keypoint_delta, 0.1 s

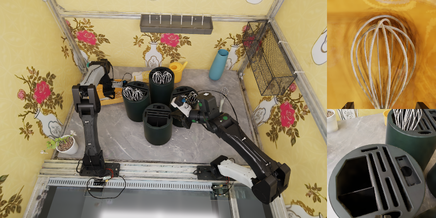R 51 688 400, -82 48 32, 37 1 93, 2. L -322 886 668, 7 100 0, 17 -1 -99, 55. Camera 941, 1 85 53, 100 -1 0

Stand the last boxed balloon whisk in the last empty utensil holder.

R500500500502500504498500496 L518529504506500495502501503
